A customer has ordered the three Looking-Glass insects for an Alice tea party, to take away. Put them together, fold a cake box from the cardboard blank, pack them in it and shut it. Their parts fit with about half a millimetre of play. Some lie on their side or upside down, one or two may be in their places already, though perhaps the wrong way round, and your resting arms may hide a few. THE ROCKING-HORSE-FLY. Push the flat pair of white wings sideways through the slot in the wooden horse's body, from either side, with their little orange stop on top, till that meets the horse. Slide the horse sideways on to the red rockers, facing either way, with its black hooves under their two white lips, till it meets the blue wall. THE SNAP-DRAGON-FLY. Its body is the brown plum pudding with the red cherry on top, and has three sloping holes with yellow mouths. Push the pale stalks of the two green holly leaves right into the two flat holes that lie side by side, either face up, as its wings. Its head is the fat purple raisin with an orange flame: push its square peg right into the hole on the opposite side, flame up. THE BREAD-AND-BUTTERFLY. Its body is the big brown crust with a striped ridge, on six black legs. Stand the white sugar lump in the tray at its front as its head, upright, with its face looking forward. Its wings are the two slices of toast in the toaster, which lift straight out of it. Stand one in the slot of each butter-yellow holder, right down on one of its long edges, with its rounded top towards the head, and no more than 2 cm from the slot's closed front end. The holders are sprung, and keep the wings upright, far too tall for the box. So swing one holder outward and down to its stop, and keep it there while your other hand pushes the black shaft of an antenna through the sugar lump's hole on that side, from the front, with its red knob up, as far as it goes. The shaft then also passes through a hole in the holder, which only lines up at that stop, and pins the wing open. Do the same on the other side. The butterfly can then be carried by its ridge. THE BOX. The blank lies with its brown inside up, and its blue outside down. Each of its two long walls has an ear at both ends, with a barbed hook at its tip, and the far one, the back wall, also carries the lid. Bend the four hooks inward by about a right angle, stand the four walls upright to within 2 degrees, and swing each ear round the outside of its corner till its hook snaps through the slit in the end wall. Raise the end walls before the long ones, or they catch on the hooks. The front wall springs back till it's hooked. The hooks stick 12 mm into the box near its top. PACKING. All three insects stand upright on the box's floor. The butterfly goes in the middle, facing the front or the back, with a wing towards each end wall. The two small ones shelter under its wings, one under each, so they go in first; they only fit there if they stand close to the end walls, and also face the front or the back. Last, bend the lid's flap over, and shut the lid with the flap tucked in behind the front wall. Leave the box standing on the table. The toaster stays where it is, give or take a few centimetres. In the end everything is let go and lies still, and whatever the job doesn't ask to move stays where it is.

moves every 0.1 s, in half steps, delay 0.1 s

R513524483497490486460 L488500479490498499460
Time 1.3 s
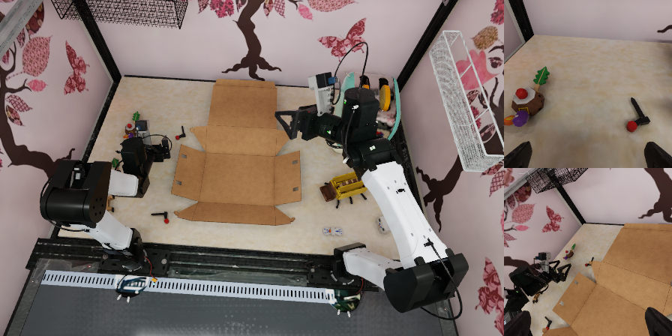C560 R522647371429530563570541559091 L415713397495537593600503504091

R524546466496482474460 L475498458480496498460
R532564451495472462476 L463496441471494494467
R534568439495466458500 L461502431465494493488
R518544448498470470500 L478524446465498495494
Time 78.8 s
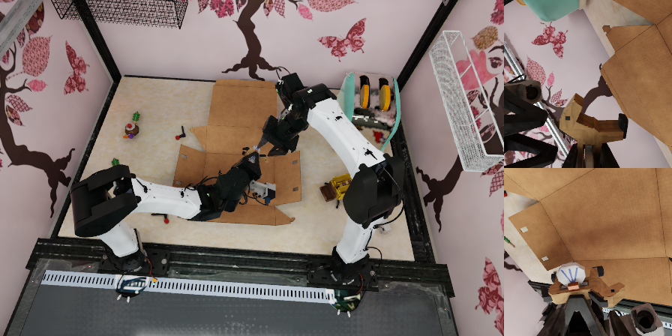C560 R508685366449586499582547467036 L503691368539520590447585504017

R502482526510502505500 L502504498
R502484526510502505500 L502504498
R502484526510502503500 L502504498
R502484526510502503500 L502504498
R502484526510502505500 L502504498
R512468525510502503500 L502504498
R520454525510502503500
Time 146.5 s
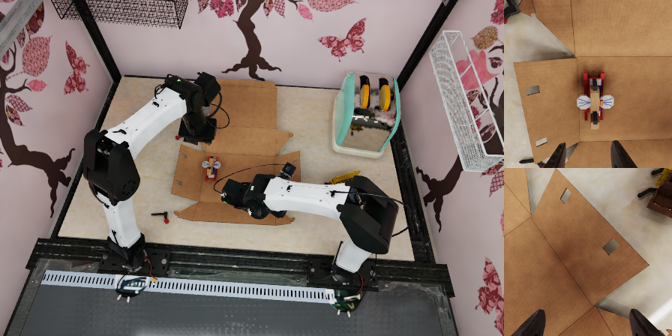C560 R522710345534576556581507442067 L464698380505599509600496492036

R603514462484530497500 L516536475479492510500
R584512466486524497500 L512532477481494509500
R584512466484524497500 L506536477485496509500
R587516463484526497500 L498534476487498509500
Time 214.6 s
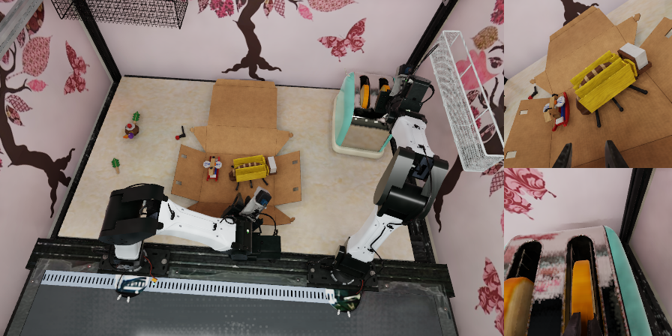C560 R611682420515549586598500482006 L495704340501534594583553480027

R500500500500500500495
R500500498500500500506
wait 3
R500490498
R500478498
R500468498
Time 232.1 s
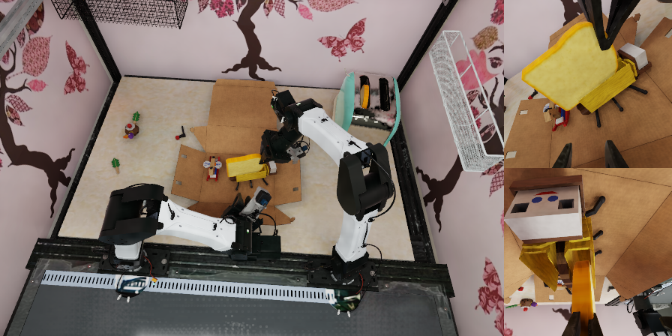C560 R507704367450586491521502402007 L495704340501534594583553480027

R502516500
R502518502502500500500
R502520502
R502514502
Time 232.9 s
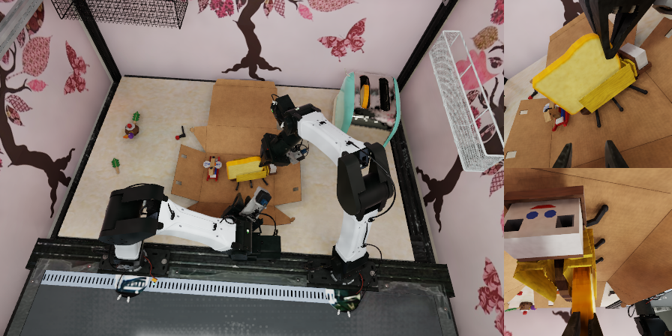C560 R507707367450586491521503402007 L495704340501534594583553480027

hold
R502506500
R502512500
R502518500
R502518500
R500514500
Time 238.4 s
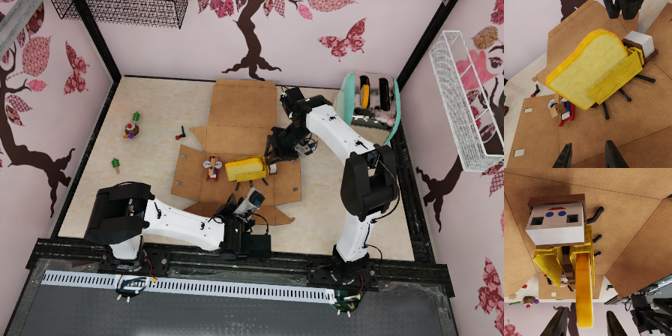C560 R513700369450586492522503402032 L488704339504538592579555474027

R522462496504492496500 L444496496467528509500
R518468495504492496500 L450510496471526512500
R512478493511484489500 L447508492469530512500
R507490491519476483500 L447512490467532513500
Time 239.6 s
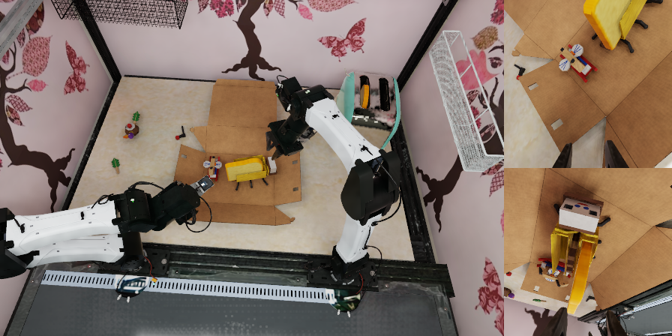C560 R515692368463593499549518415032 L456701340523573565560542432027

R500490504532468477500 L448526470465544515500
R498488504536462475500 L440528472463544515500
R496486506538460473500 L444520470463548511500
R497488508540460473500 L459514467466554507500
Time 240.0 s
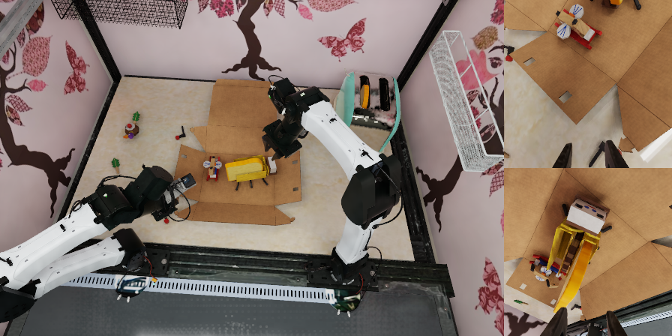C560 R514690366471596505564523426032 L442704339521584551551535421027

R497488512540460473500 L468506468468556500500
R497488514542460473500 L474502472472558498500
R499492514540460473500 L472502476472556496500
R499496512540460471500 L468502478473556494500
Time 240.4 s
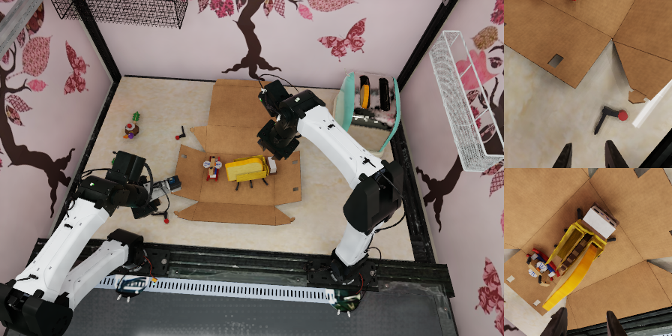C560 R512687365479596516580526446032 L430708336520593531539521410027

R499496514540460471500 L462504481475554494500
R497494514542460471500 L461518485477554494500
R495492516542460473500 L461532487478554496500
R495490516542460473500 L482538495489544493500
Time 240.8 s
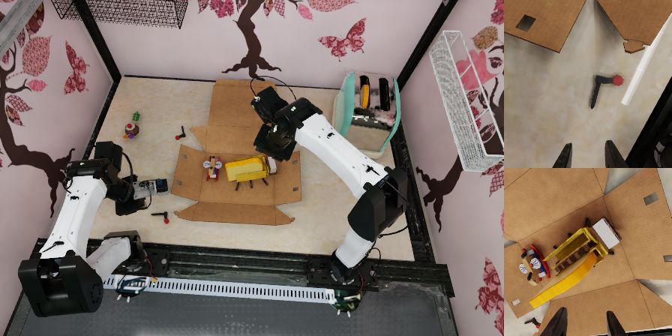C560 R512685364485595528592524468032 L420712334521597509523504403027

R493490519542460473500 L500540500497532492500
R491488519544462473500 L512544503506520494500
R491488519544462475500 L516550505508510493500
R490484521544462475500 L515536509506506494500
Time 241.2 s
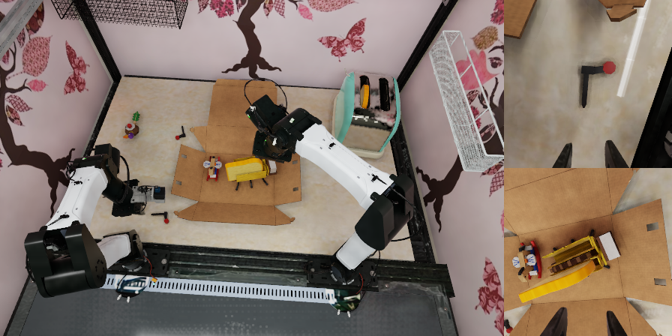C560 R511684364488591540598516492032 L418719332522597499510497401027

R490482521544462475500 L513518511508504493500
R486480521544462477500 L511504513508504493500
R485482519544460477500 L513500507506502494500
R485480519546460476500 L512500503504502494500
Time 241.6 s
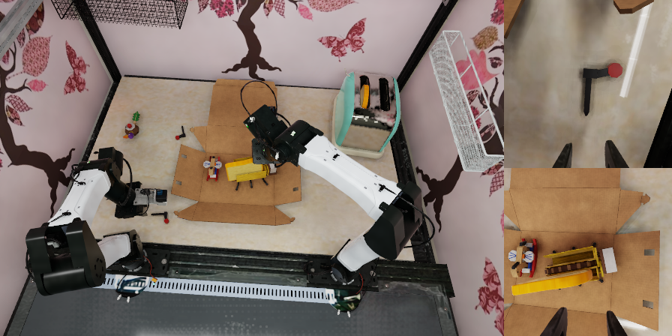C560 R510682363488585552599505514032 L418722333522598501509499400027

R483478519546462476500 L514500501502502494500
R481476519546462476500 L512500501502502494500
R479474520547462478500 L512500501501502492500
R479474520547462478500 L510500501501502492500
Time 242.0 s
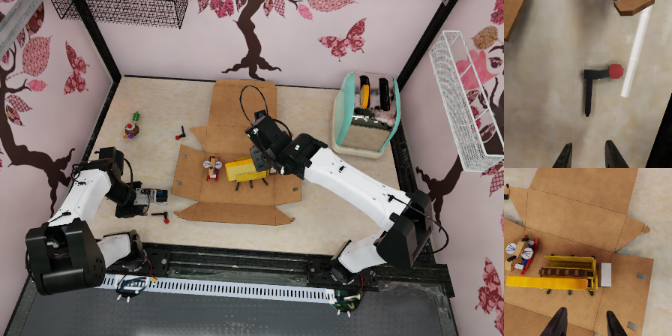C560 R509681363485577562593490535032 L419722333522598501508499400027

R479472518547462478500 L510500501502502494500
R477470516547460480500 L512500501502502494500
R475470516545460481500 L512500501501502492500
R475468514545460481500 L512500501501500492500
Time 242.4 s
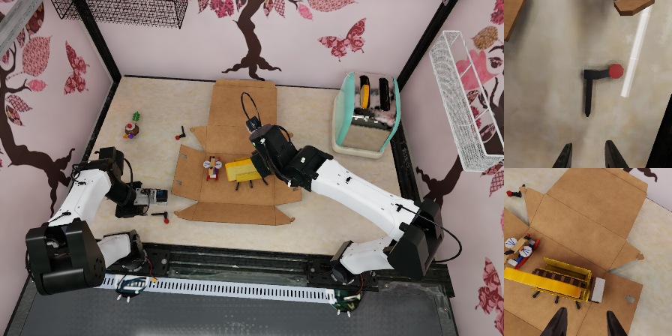C560 R508679363478567571582473551032 L419722333522598501508499400027

R473468514545460481500 L512500501502500494500
R471472514543462483500 L512500501502500494500
R469476514541464485500 L510500499501502492500
R467482521531474492500 L510500499501500492500
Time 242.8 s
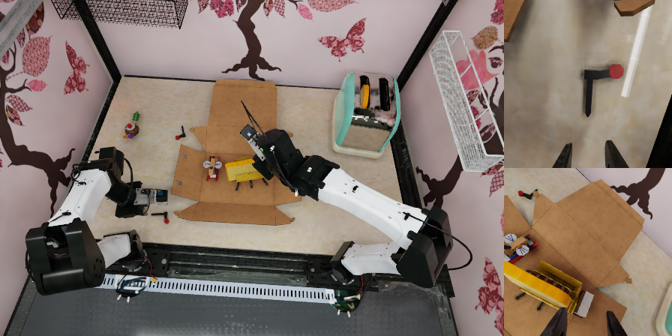C560 R507677364471558576567456560032 L419722333522598501507499400027

R472486522524484498500 L510500499501500492500
R476488524516492503500 L512500499501502492500
R478498524510496505500 L512500499501500492500
R480508526506498506500 L512500499501500492500
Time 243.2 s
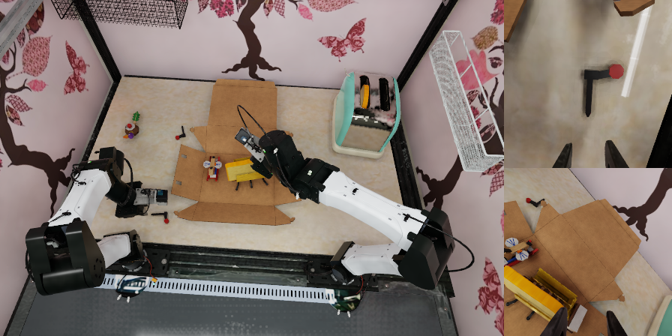C560 R504675365465552578559447562032 L419722333522598501507499400027

R482512525506500504500 L512500499501502492500
R484510521504500504500 L512500499501500492500
R487506517504502506500 L512500499501500492500
R489504515504502506500 L512500499501502492500
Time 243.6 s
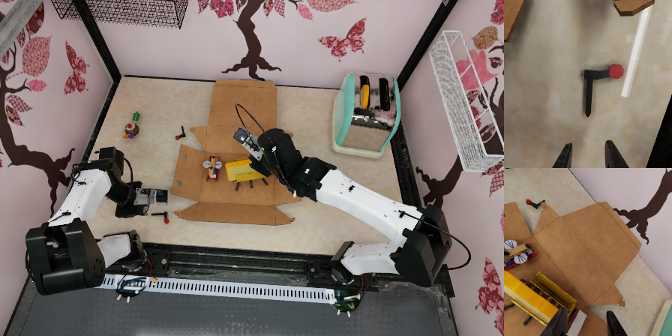C560 R503676366465552578558447562032 L419722333522598501507499400027

R489504515504502506500 L512500499501502492500
R491504515504502506500 L512500499501500492500
R491504515504502506500 L512500499501500492500
R491504513504502506500 L512500499501500492500
R491506513504502506500 L512500499501500492500
R491506513504502504500 L512500499501500492500
R491506513504502504500 L512500499502500494500
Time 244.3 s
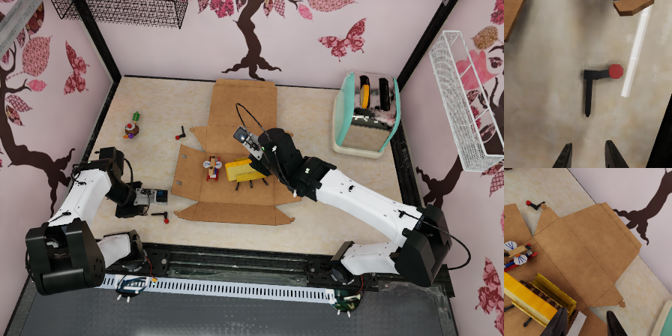C560 R503676367464552578558447562032 L419722333522598501507499400027

R491506513504502504500 L510498501502500494500
R491506513504502504500 L508498503
R491506513504502506500 L506498504
R491506513504502506500 L506498502
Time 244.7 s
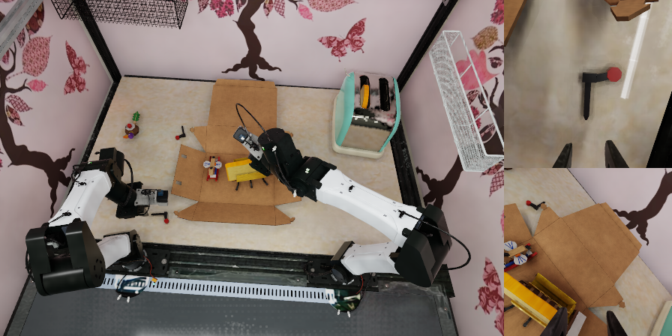C560 R503676367464552578558447562032 L419723333523597501507499400027

R491506513504502506500 L506498502
R491506513504502504500 L506498502
R491506511504502504500 L506498502
R493506511 L504498502
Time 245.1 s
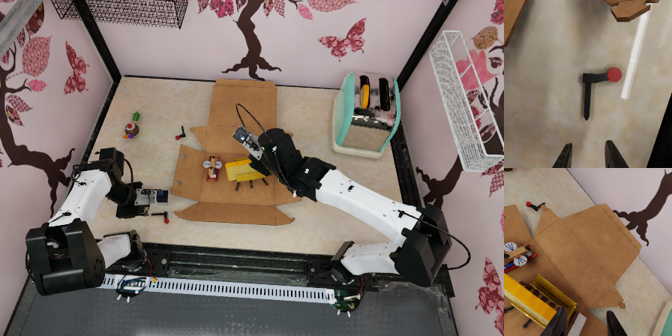C560 R503676367464551578558447562032 L419723333524597501507499400027

R495504510 L504498502
R495504510 L504498502
R495504508 L504500502
R495502508 L504500502
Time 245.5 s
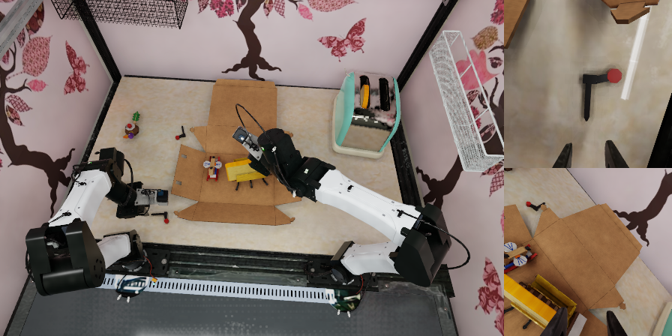C560 R503676367464551578558447562032 L420723333524597501507500400027

R495502508
R495502508
R495502508
R495502508
R495502508
R495502508
R495502508
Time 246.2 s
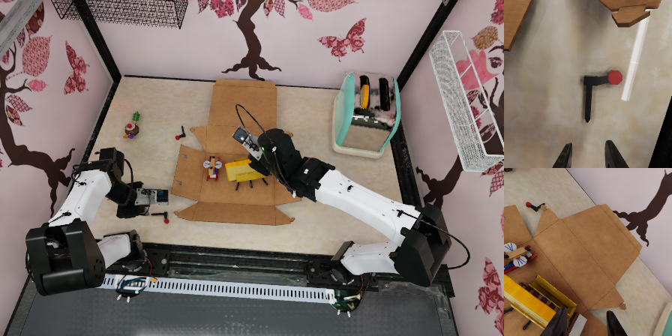C560 R503676367463551578558447562032 L420723333525597502507500400027

R496502506
R498498504
hold
hold
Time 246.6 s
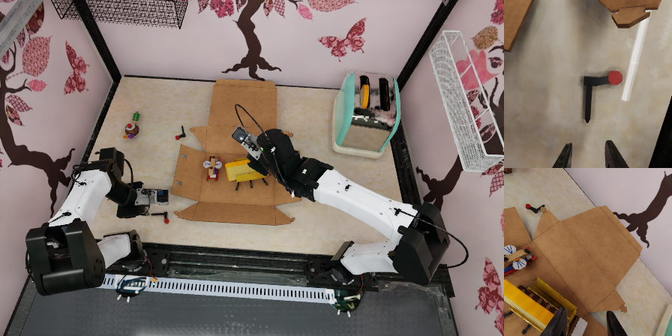C560 R502677368463550578558447561032 L420723334525597502507500400027

hold
L504510500
L508520501
L510526503
L508518505
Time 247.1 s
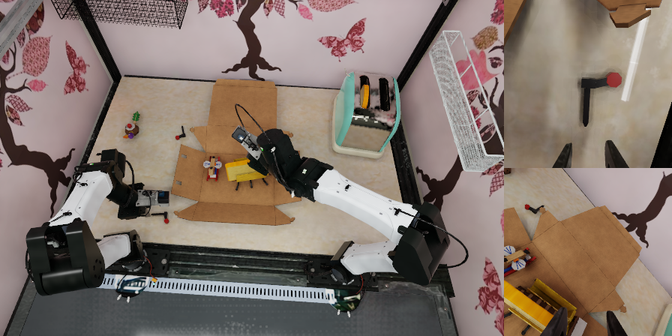C560 R502676368463549579559447561032 L421724333525597501507499400027

L507514508
L507512508
L506516506
L506518506
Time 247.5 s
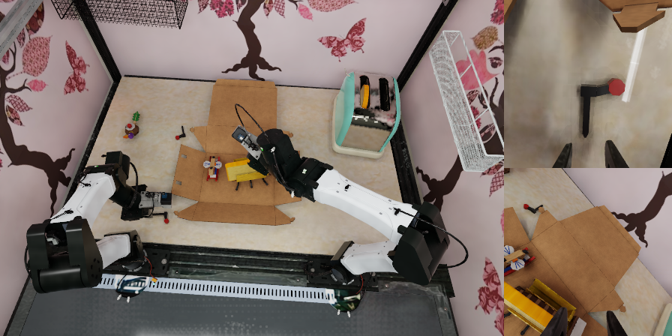C560 R502676368464549579559446560032 L422727333525597501507500400027

L509518507
L507512508
L505506508
L502502506
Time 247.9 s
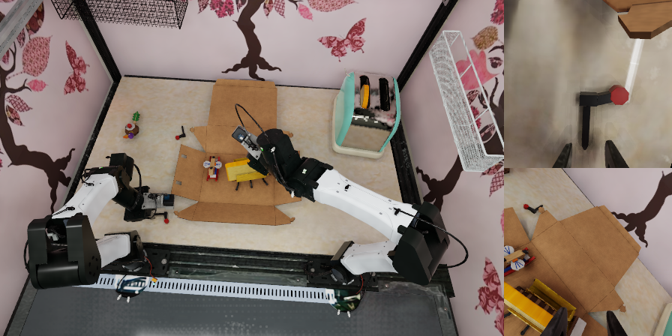C560 R502676368464549579559446560032 L423729333525597501507499400027

hold
hold
hold
L502506500
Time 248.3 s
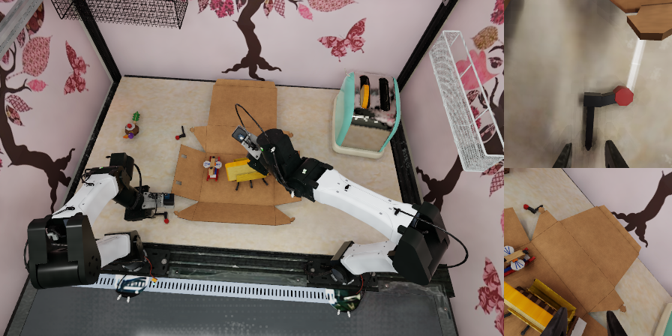C560 R502676368464549579559447560032 L423730334525597502507500400027

L504512500
L504516500
L504516502
L502510506
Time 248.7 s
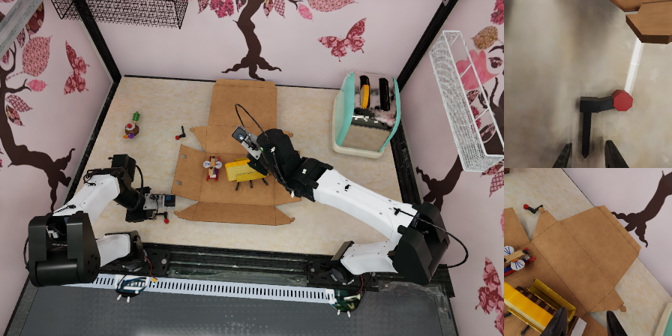C560 R502676368464549579559447560032 L423731333525597501507499400027

L502504506
L500500506
L500500504
hold
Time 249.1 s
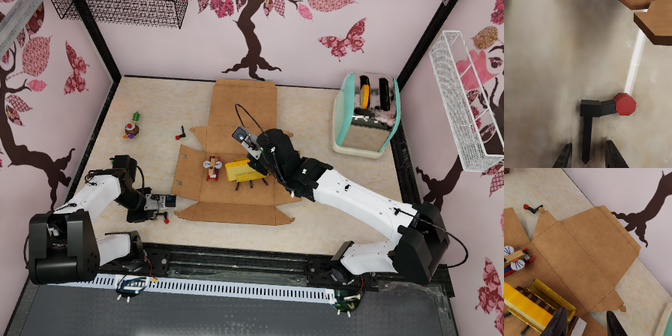C560 R502676368464549579559447560032 L424732333525597501508499400027

hold
L500500504
hold
L500500504
hold
L500500502502502500495
L500500502500502500495
L500500500500502500490
L500500496498502500490
L500500498500502500491
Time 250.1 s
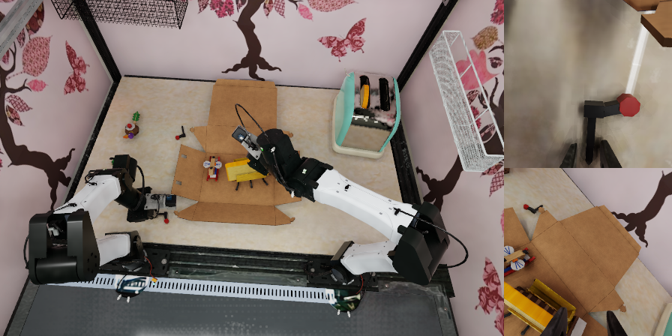C560 R502676368464549579559447560032 L424732334525597502507500400017

L500500498500502500493
L500500498500502500494
L500500498500502500495
L500500496498502500495
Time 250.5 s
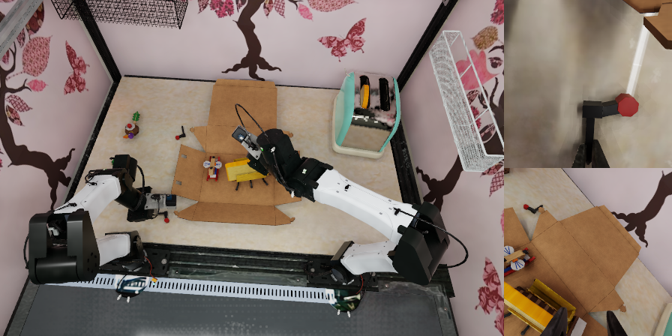C560 R502676368464549579559447560032 L424732335525597502507501400005

L500500496
L500500496
L498500496498502500505
L498500496
L498500496
L498500496
L498500496
L498500496
L500500496
L500500496
L500500496
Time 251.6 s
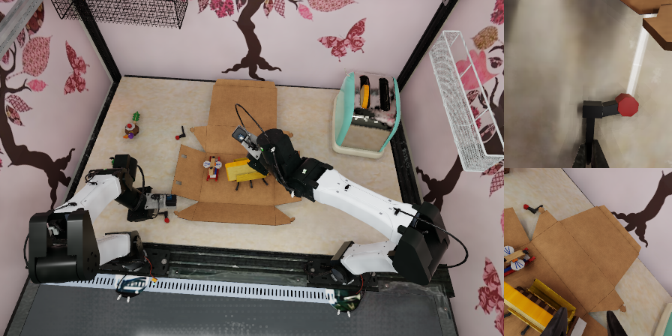C560 R502676368464549579559447560032 L424732335525597502506501400005

L500500496
L500500496
L498500496
L498500496
L498468496
L500434498
L500404502
L500390502
L499424488
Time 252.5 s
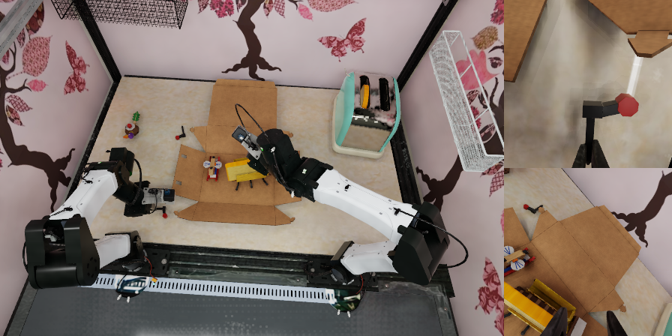C560 R502676368464549579559447560032 L424723337525597504506502400005

L500462478494498500500
L500486478494498500500
L499490486
L500492494
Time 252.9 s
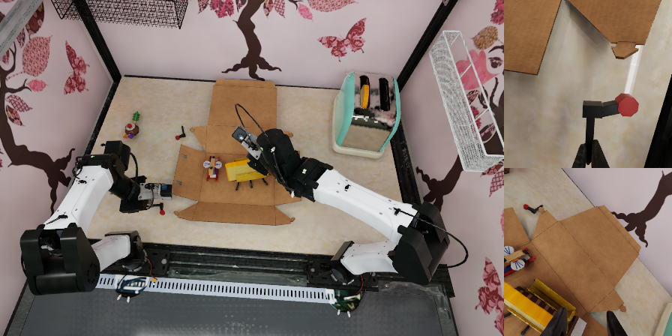C560 R502676368464549579559447560032 L424717335526597502506500400005

L500492496
L500492498
L500492498
L500492498
L500492498
L500492498
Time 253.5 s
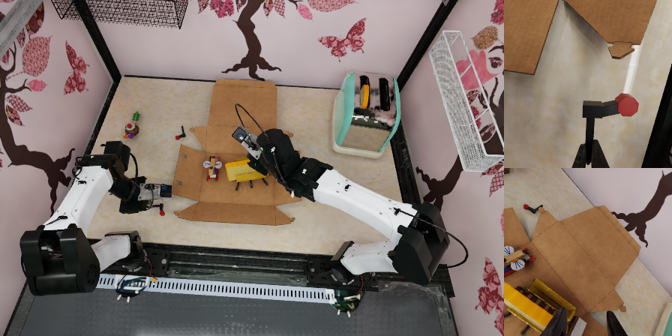C560 R502676368464549579559447560032 L424717335526597502506500400005

L500494500
L498496500
hold
hold
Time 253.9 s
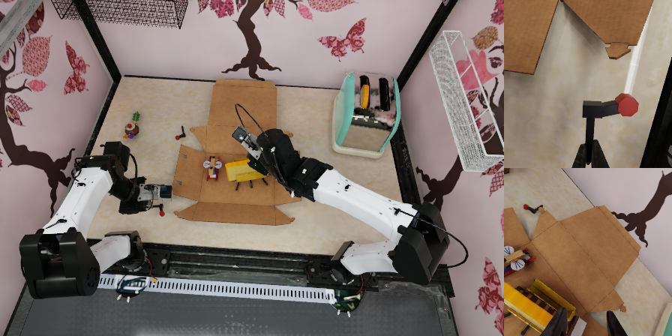C560 R502676368464549579559447560032 L424716334526597502506501400005

L498498504
L498498504
L498498504
L498498504
L498498504
L498498504
R504496494 L512478523502494494500
R505490488498502502500 L527460542503488486500
R509486481 L540444557502482480500
R511486483 L537460539501486482500
R507484489 L543464537498484478500
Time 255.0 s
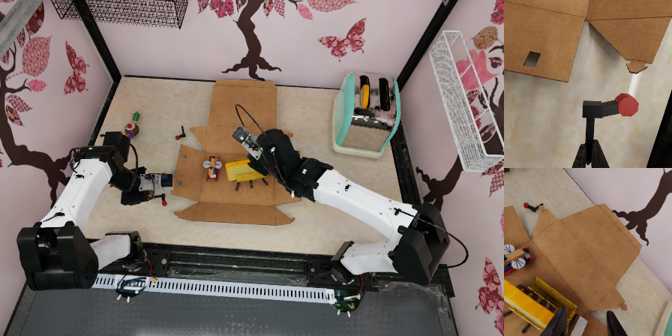C560 R503677368464550579559447561032 L427710341529595506511503401005

R504488496 L549466540496482474500
R500492502 L558458554498480470500
R500492502 L546468545498484476500
R500494504 L552468546498482474500
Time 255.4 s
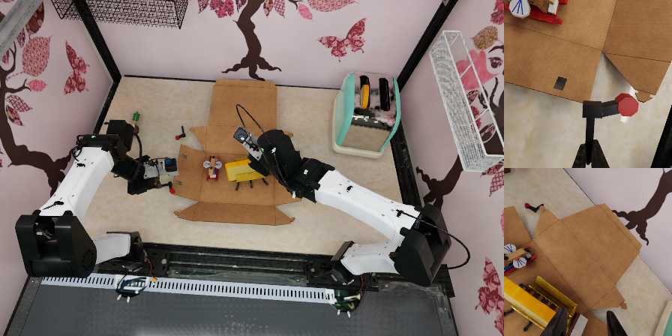C560 R503676367464550579560448561032 L433705347538592507519500402005

R499496508 L558468552498482470500
R497498510 L567462563497482466500
R495496508 L573460567497480464500
R496492506 L577460566495482462500
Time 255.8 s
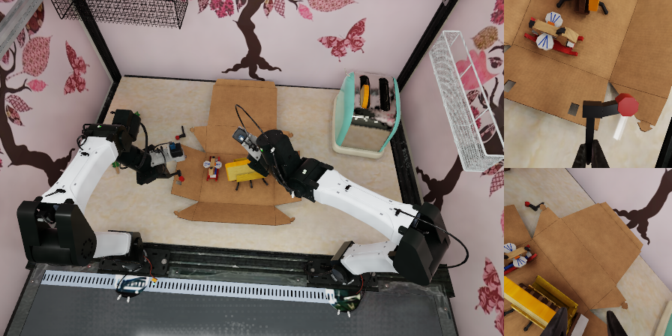C560 R502677368464551578559448561032 L440700354548588508527494404005

R496488506 L579462562493482462500
R498486504 L581462562491484461500
R498488504 L585462560489486461500
R498488504 L580464554489488463500
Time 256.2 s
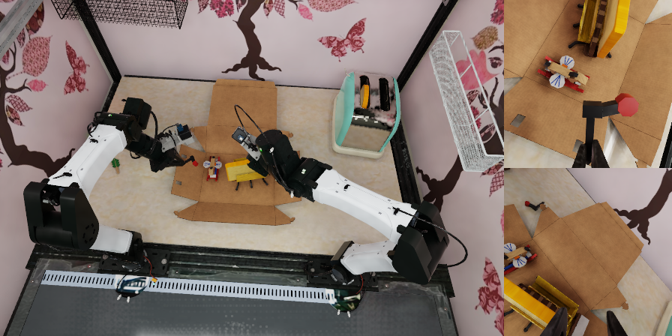C560 R502678368464551578559448561032 L451696362560580508534485407005

R498488504 L584466552487490461500
R498488504 L588466550485490459500
R498488504 L582470544487492463500
R498488504 L585470542483494461500
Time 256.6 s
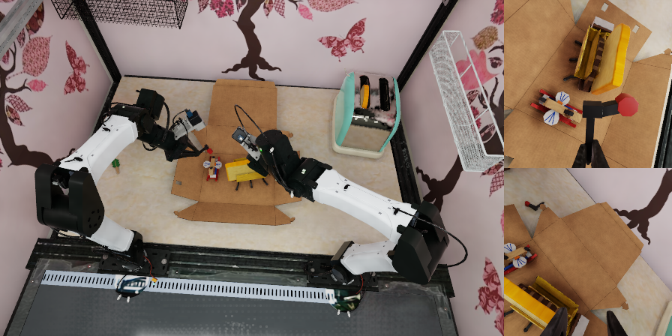C560 R502678368464551578559448561032 L462692368571570505535471411005

R498490504 L589470541481496461500
R500494504 L579474536483498465500
L580480530481500465500
L576482526481502467500
